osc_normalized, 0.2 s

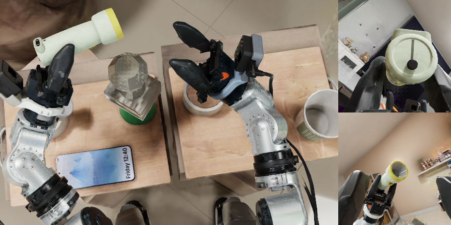R 395 -21 323, 50 62 60, 85 -23 -47, 75. L 410 137 351, 65 -50 57, -73 -18 66, 36. Camera 150 31 920, 24 -4 -97, -15 -99 0

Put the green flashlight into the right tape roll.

[0.011, 0.061, 0.135, 0.148, 0.017, 0.098, -0.99, 0.014, -0.125, 0.096, -0.153, -0.072, -0.076, 1.00]
